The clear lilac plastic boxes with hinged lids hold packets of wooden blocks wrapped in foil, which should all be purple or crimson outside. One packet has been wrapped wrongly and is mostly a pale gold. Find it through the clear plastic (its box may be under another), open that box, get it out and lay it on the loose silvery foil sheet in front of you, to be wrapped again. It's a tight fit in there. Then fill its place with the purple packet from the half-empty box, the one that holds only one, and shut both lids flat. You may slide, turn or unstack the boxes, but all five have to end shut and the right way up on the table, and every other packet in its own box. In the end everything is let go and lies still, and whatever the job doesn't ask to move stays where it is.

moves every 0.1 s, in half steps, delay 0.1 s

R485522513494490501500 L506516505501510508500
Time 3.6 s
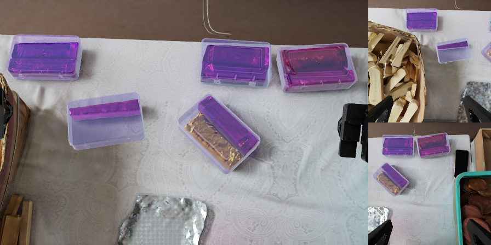C567 R564630305506586551600499490094 L421628313499587549600500501095

R470546525488482501500 L513532509501518516500
R461560533482476502500 L517538511504524520500
R457570538480474502500 L515532515508528523500
R457568540482472502500 L512526519512530525500
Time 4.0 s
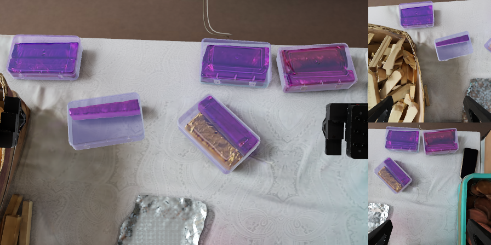C567 R560636308501589546600499499094 L424635314499589546600505492095

R457562536484472501500 L512524519512528525500
R455562536482472502500 L512526521512530527500
R453566536482470504500 L512528523512530527500
R453566534482472504500 L510524521512528527500
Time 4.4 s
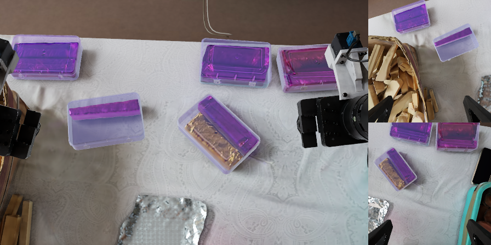C567 R554646315496593538599500512094 L427642315497588548596516478095

R451568532480470506500 L512526523512530527500
R449568532480468506500 L512526523514530527500
R450564530482470506500 L512524523512530525500
R449562532482470506500 L512524523512530525500
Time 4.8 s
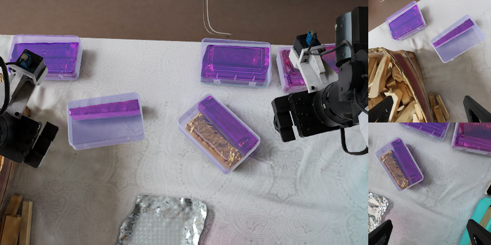C567 R548657321490596527597503526094 L429649317494587550589527463095

R447558533482468506500 L512522525514530527500
R449554532482470506500 L514524523512528525500
R449554534483470508500 L514524523512530525500
R449556532483468508500 L514524527514530525500
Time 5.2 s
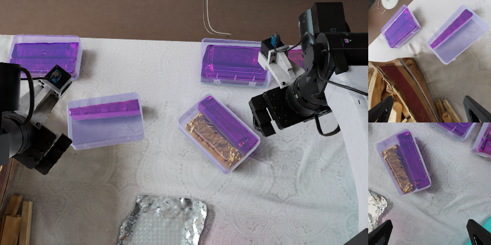C567 R541668327487598515592507539094 L432656319493585552579537451095

R450552528483470508500 L512524525514528525500
R446556527480468506500 L514526525512530525500
R446558525478468506500 L516524527514530525500
R449554518476470506500 L516522527512530525500
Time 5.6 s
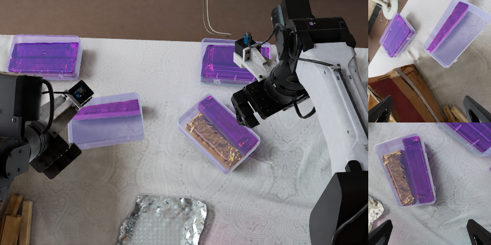C567 R534678335484598507586511551094 L435663321492583555566546441095

R449558512472470506500 L516528525512530525500
R451560508470470507500 L516530527510530525500
R450556506470470507500 L516532527510530525500
R465538489474478506500 L518534529508530525500
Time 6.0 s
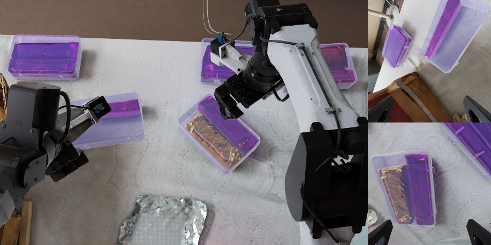C567 R527688343483598497578515561094 L437669323491580559550555433095

R480516474478486506500 L518532529510530525500
R491498465482492504500 L516530527510528523500
R493492470486496503500 L512518521510520517500
R494494474488496503500 L510510521509518513500
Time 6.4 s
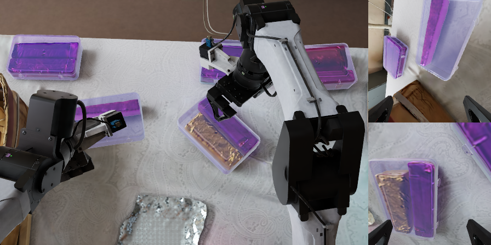C567 R525692344483598491573519565094 L440676325491579561533560427095

R494496474488498503500 L510508519509516513500
R494496476488498503500 L509512515507514511500
R492496477488498503500 L509516511503514512500
R492496477488498503500 L509514511503512512500
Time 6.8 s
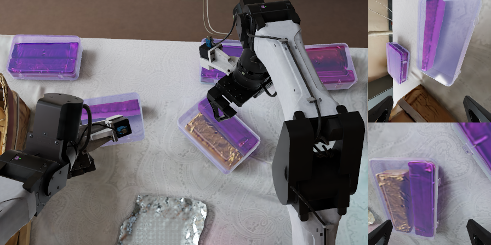C567 R525692344483598491573519566094 L441678327492576564524564427095

R494496476488498503500 L509512511505512510500
R494496476488498503500 L509516509505512510500
R494496476488498503500 L505510508503508508500
R492496477488498503500 L505504508503506506500
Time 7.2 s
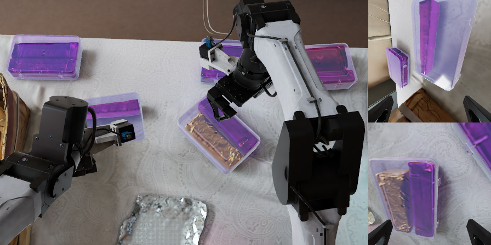C567 R525692344483598491573519566094 L442681328492576565517565426095

R492496477488498503500 L503498508
R494496478490498503500 L503498506
R494498480490498503500 L502498504
R492498483492498503500 L502500504
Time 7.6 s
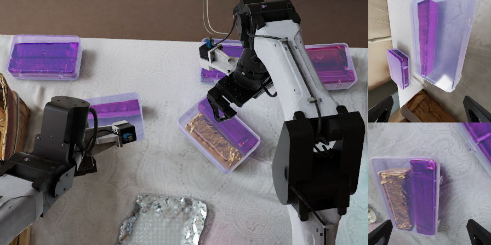C567 R525691343482598490573520565094 L443681329492575565515566426095

R492498483492498503500
R492500483492498503500
R492498483492498503500
R494500482492498503500
R494500482492498503500
R492500483492498503500
R492500483492498503500
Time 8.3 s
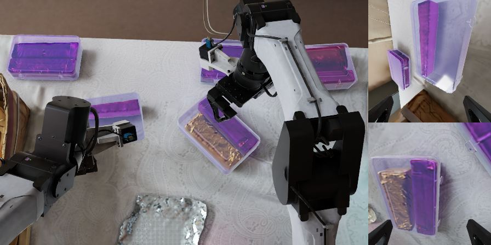C567 R525691343482598490573520565094 L443681329492575566514566426095

R494498482492498503500
R492498483492498503500
R494500482492498503500
R492498483492498503500
R492500483492498503500
R492498483492498503500
R494500482492498503500
R492498483492498503500
R492500483492498503500
R494500482492498503500
R492500483492498503500
R494500482492498503500
R492500483492498503500
R488516475490498505500 L500512500
R483532469489498507500 L500522502
R479546464489496507500 L500532502
R475546466491496509500 L502534504
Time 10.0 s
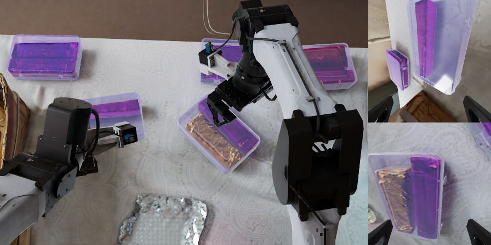C567 R524695341482597486573523565094 L443683329492575565514566426095

R478526480497496506500 L503530508
R483506491501498506500 L505526510
R483492493503498506500 L503526512506498497500
R483490483 L503526512506498497500
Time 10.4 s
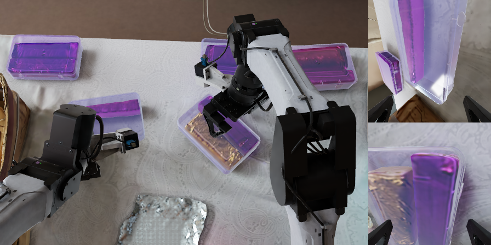C567 R522701338481597484572525565094 L443690328492576564513565425095

R478488476 L502520518506498497500
R476484474 L500512524506498497500
R474484474 L499502532506498497500
R476484476 L497496538506498497500
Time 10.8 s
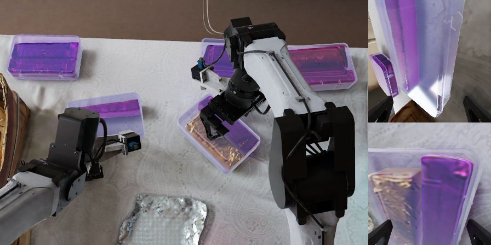C567 R520702337480597483570526566094 L443695330492576564513565425095

R480472478 L496484543506500497500
R482460479 L496470549508500497500
R482448479 L497456540506500497500
R484442477 L501448530
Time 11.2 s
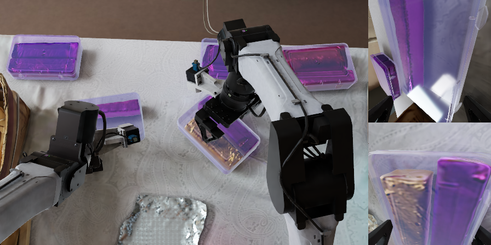C567 R518700335480597484570525567094 L442694334491575565513566426095

R484436473 L500444520
R482434471 L497438514
R484444473 L497434514
R488456475 L497432516
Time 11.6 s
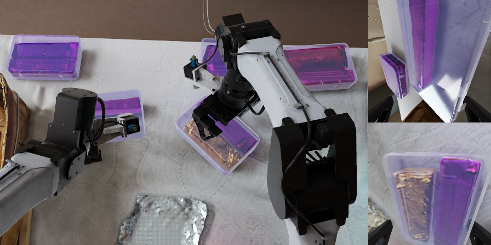C567 R517695335480597485570525567094 L442689337490575565513566426095

R494478482494502503500 L506454524
R501494488494502503500 L511474529
R499506486494502503500 L515486535
R497520486494502503500 L517496539
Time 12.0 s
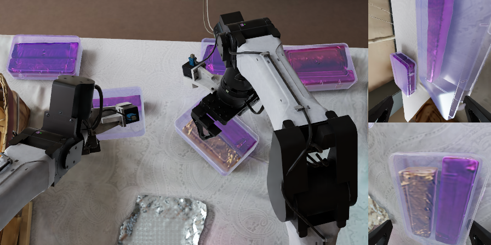C567 R516694334480597485570524567094 L443683340490575566513566426095

R490518479494502503500 L515472539
R484510473494502503500 L514444541
R482486471 L514422547504502496500
R479466470 L514420549504502496500
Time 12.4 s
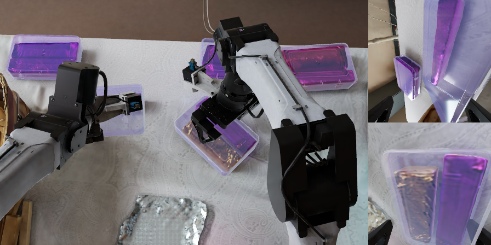C567 R516697333480597485571525566094 L444680346490575566513567427095

R477454464 L513438553498508496500
R479444462 L515454557494512499500
R485448461494502503500 L512472547492512499500
R482446455492502503500 L509480555490510499500
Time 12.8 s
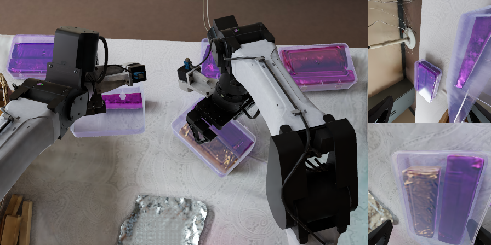C567 R514693332480597486570524567094 L448670356493573568511569428095

R480442452492502503500 L509488563490508497500
R482448451492502503500 L507490558492506497500
R475442442492502503500 L505502560490504497500
R468440434490504503500 L503510562486504497500
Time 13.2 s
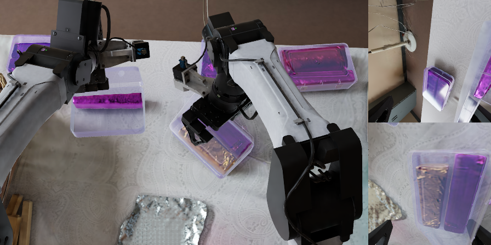C567 R512687329480597487570523568094 L449668367495575566509567426095

R475452440490504503500 L502508552488502497500
R466458427488504501500 L498520550486502495500
R457464417488504501500 L496528545482502496500
R466472427488504501500 L497520540486502495500
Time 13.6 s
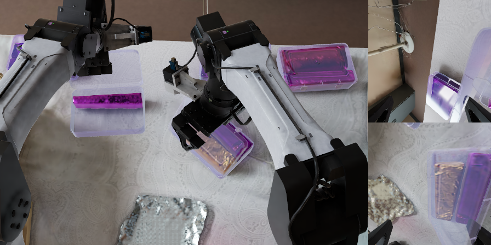C567 R507681323480597488570523568094 L450670377496578563509563423095

R462472431490504501500 L497516488484500495475
R467478439492506501500 L500510434480502496475
R464480435492506501500 L502500405480502496486
R471482446494504503500 L503482423488500495500
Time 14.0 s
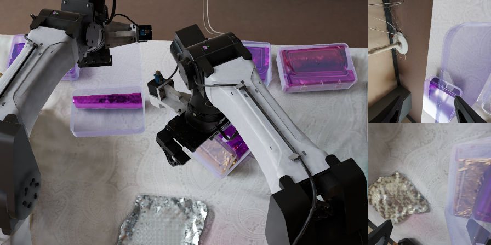C567 R500679315480597485570524567094 L449676377495583555509556417070

R468486453496504502500 L510468427489500491500
R466494453496506502500 L516470424487500489500
R460498449496504502500 L514486408479500488500
R447502440 L519498418473502484466
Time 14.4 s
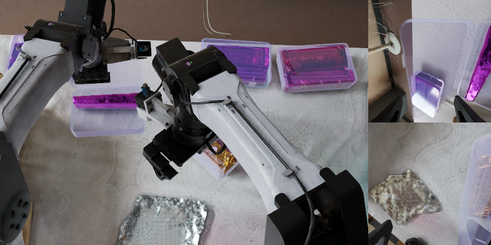C567 R496678310481597484570525567094 L450675368496586551508551414070

R440502437498506504500 L522506434468502483466
R473474462500506502500 L526516452462504479482
R509446491504506500500 L529520463460504475500
R527440510504508500500 L526522474464504479500
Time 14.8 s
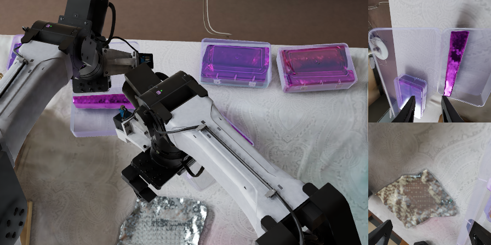C567 R488679301481597483569525568094 L453676358502593538509538408036

R554444523506508496460 L525534466460504479500
R575458528505504492460 L523534464456504478500
R570470522505500490469 L518524470462504479500
R577478528507498487490 L518524470460504479500
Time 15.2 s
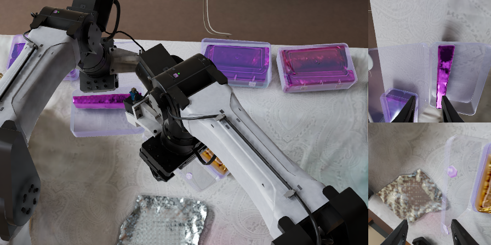C567 R493673306481597487572523566053 L457681358511597523509523403036

R577484532507496487494 L519524464458506479500
R575486534507496489500 L521522466460506479500
R584492539509496487500 L513516465469504485500
R584498539509496485500 L507506463475502488500
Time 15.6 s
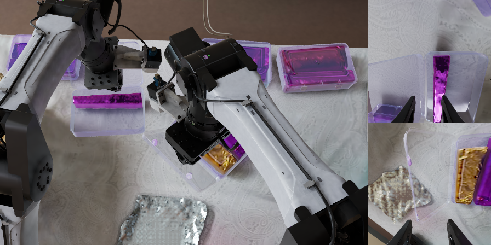C567 R504672312484598491573517566045 L459686358518598510508508401036

R573500534507496487500 L501496470483502491500
R558528521507496485500 L502492480487500491500
R541550511509496485500 L500494482489500493500
R530558499507496485500 L499494484489500493500
